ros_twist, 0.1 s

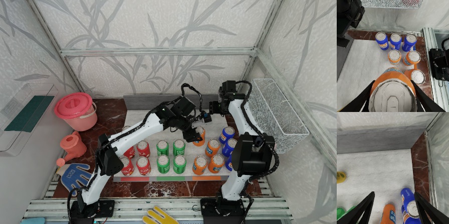R 439 -337 204, 49 -4 -87, -7 -100 0, 80. L 277 -201 232, 6 -68 -73, -100 -9 0, 65. Camera -130 -57 877, 64 0 -77, -1 -100 -1

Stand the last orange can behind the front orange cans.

right_twist: {linear: {x: 0.000, y: 0.000, z: 0.000}, angular: {x: 0.00, y: 0.00, z: 0.00}}
right_gripper: {position: 0.081}
left_twist: {linear: {x: -0.003, y: -0.016, z: -0.132}, angular: {x: 0.22, y: -0.01, z: -0.06}}
left_gripper: {position: 0.050}
